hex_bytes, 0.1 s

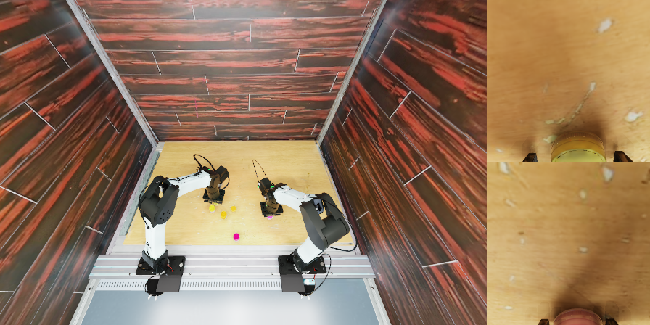R 130 866 342, -1 100 2, 99 1 12, 34. L -154 868 408, -1 100 -3, 99 0 -15, 48. Camera 884, 0 79 62, 100 0 0

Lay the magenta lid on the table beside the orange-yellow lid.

7F68087FE8027F0800B0B7F980675680380F81262C
